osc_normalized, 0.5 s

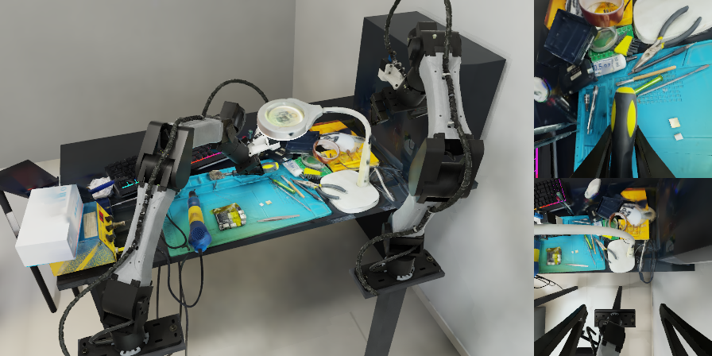R 195 -355 318, 47 1 -88, 1 -100 0, 93. L 425 -97 71, 15 -61 -78, -98 2 -20, 28. Camera -601 208 854, 76 -24 -61, -31 -95 0

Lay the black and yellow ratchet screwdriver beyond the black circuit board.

[0.000, 0.000, 0.000, 0.000, 0.000, 0.000, -1.00, -0.026, 0.305, -0.088, 0.064, 0.036, 0.068, 1.00]
